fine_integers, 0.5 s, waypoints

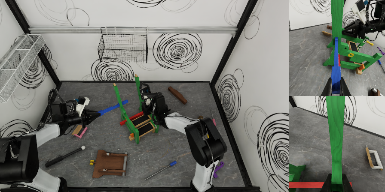R 457 -64 134, 74 45 -50, 52 -85 0, 14. L 361 184 161, 44 -86 -26, -80 -50 32, 14. Camera -125 -53 897, 64 -1 -77, -1 -100 1
45723,-6417,13428,-24127,-6777,-14025,1401,36082,18415,16125,18654,-7510,11537,1355

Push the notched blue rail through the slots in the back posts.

45700,-6430,13423,-24124,-6786,-14028,820,37234,17041,16075,18464,-7605,11579,0
